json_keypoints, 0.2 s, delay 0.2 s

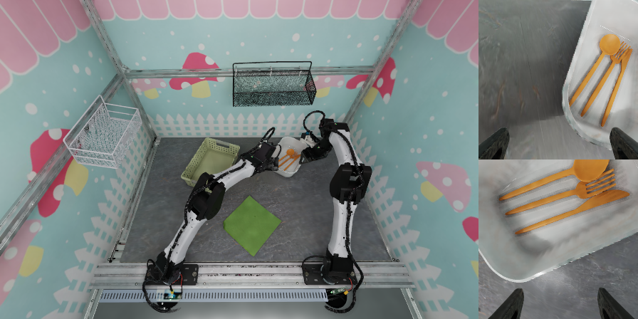R 483 -294 101, 10 31 -95, 43 -87 -24, 71. L 491 -95 76, 61 -32 -73, -24 -95 21, 94. Camera -123 44 884, 62 0 -79, 0 -100 0
{"right": {"points": [470.8, -331.3, 214.9, 463.2, -254.8, 112.2, 501.9, -334.1, 90.4]}, "left": {"points": [417.9, -57.1, 163.0, 477.1, -149.2, 87.7, 504.4, -41.4, 63.4]}}

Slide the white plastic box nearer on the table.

{"right": {"points": [471.4, -330.2, 217.7, 464.1, -253.2, 115.4, 502.9, -331.8, 93.4]}, "left": {"points": [417.5, -57.5, 162.7, 476.5, -149.8, 87.5, 503.9, -42.0, 63.0]}}
